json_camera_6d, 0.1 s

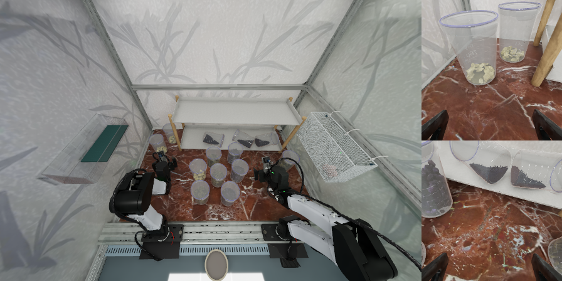R 316 168 784, -7 -35 94, 97 -23 -1, 94. L -301 124 834, -31 -49 82, 95 -22 22, 94. Camera 802, 0 -64 -77
{"right": {"position": [0.316, 0.168, 0.784], "rotation": [-0.216, -0.910, -0.354, 0.974, -0.227, -0.011], "gripper": 0.094}, "left": {"position": [-0.301, 0.124, 0.834], "rotation": [-0.069, -0.845, -0.530, 0.950, -0.219, 0.224], "gripper": 0.094}}

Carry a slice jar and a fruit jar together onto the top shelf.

{"right": {"position": [0.305, 0.193, 0.760], "rotation": [-0.265, -0.925, -0.274, 0.959, -0.284, 0.029], "gripper": 0.094}, "left": {"position": [-0.307, 0.106, 0.830], "rotation": [-0.044, -0.799, -0.600, 0.959, -0.202, 0.198], "gripper": 0.094}}
